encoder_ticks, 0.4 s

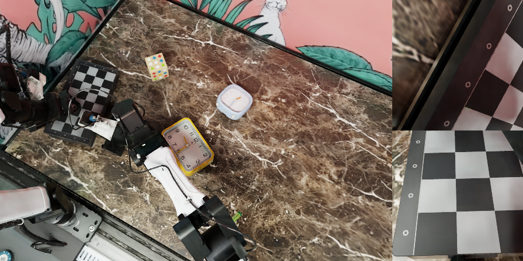R joints 63 161 131 -8 -34 -22, 219 349 21, -20 84 -50, 97 22 -2, 0. L joints 47 80 39 -32 17 -4, 220 460 54, 41 -1 -91, 67 -68 30, 95. Camera 134 -11 753, 29 15 -94, 47 -88 0
2761,3875,3542,1955,1665,1796,0,2578,2958,2492,1682,2244,2004,95

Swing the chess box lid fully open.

2763,3875,3541,1964,1658,1794,0,2575,2929,2557,1532,2311,2031,96
